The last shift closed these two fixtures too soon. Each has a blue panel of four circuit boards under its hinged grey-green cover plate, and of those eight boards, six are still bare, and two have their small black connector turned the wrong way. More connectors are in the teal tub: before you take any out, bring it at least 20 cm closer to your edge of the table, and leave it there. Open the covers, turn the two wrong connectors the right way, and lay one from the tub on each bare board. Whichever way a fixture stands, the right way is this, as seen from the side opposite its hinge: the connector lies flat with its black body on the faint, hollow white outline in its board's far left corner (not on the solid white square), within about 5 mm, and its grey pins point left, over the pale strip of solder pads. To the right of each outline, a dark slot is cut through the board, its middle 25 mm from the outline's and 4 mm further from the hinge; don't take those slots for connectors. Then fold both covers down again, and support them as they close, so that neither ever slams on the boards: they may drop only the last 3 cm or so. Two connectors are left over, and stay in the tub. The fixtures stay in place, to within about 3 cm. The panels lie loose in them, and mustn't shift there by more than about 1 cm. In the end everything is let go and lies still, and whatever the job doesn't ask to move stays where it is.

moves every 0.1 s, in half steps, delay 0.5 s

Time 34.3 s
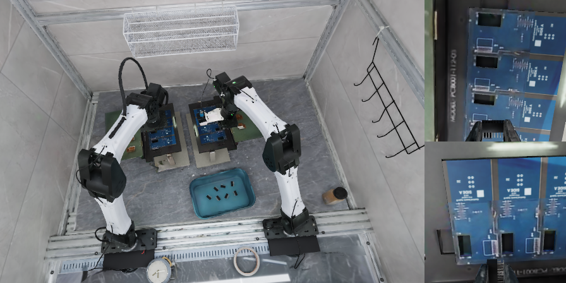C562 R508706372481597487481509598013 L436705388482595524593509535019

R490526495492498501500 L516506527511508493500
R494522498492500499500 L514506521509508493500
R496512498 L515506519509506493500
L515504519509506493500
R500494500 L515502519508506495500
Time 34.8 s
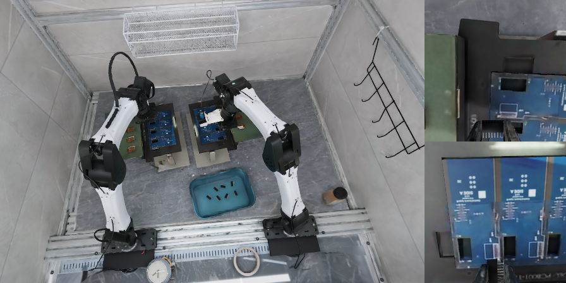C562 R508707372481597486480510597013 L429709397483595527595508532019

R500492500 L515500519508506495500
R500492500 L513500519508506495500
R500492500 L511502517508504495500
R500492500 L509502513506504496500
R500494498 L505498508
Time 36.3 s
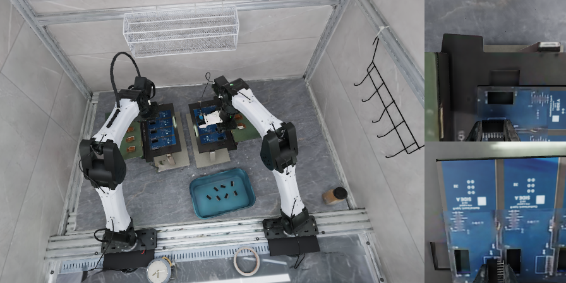C562 R507710371481597482480514597013 L431710400487594532596504528019

hold
hold
L500498498500500500490
L500498498
R502498500500500500515 L502500500500502500504
R502498500500500500515 L506502500
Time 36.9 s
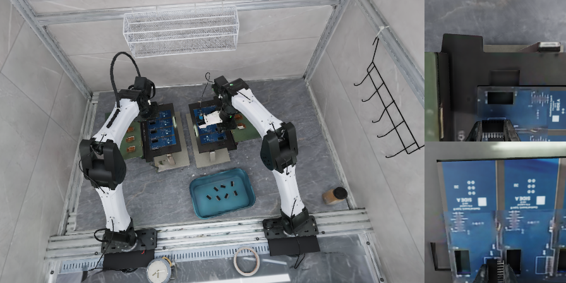C562 R507710371481597482480514597013 L431710400487594532596504528019

R502498500500500500510 L506504500
R500496500 L504506498
R500490500502500502500 L504506500
R500484500504500502500 L502506500
R502470502506508502500 L502506500
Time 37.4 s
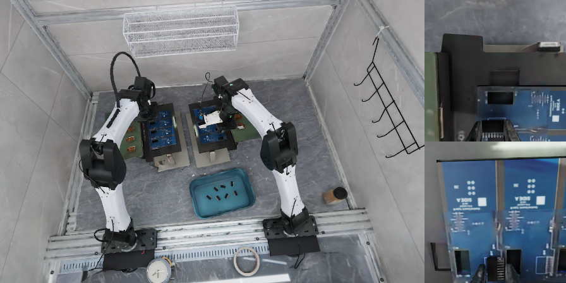C562 R507710371481597482480514597026 L431710400487594532596504528019

R504458502508516505500 L502506500
R498448524512542507500 L502506500500502500490
R493442546514564507500 L502506500500502500504
R489458565513592509500 L502504500
R486472577515612509500
R486484579515624513500 L500500504502500500490
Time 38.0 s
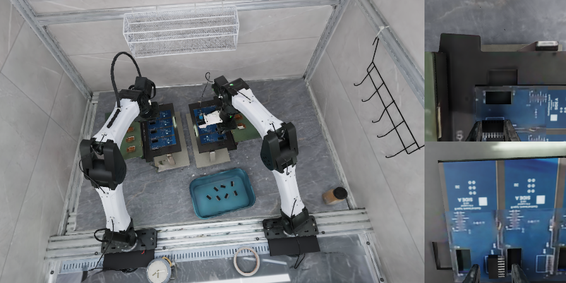C562 R507709371480597483482513597027 L431710400487594532596504528019

R486486577517630515500 L500498504
R488486579519632519505 L500498502500500500504
R490484583524634524505
R492490580526624526500
R492494576526616526500
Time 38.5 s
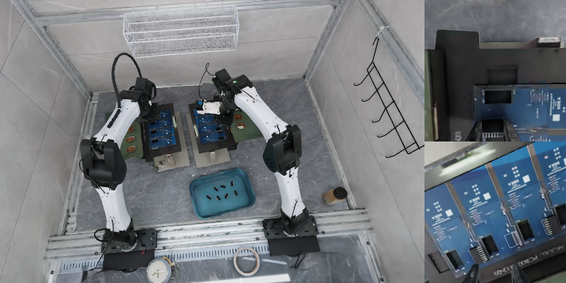C562 R503702379473596500531509595027 L432711400487594531596504527019

R491498567526590522500
R489502563525568518500
R494518552519544511500
R499532542514528505500 L500498500500500500490
R499538534508516501500 L500498500500500500504
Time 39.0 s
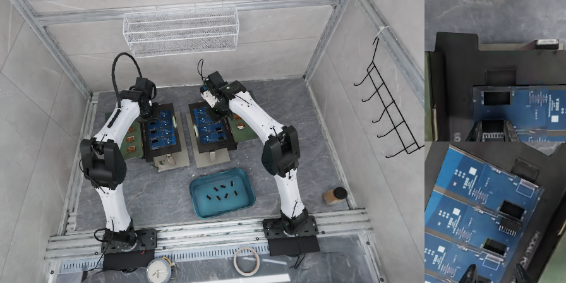C562 R498704389476594525586508551031 L432711400487594532596504527019

R500532530508510499500
R498526530508508499500
R498526530508506499500 L500500500500500500490
R498526528508506497500
R498526528508506497500 L500500500500500500504
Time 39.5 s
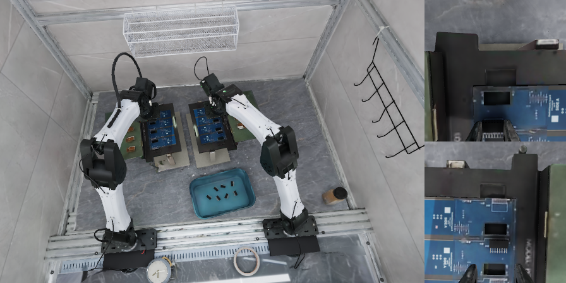C562 R497704395478591536596512527031 L432711400487594532596504527019

R500528526506506496500
R498526522506504496500
R499516516 L500500500500500500490
R499502510
R499492508 L500500500500500500504
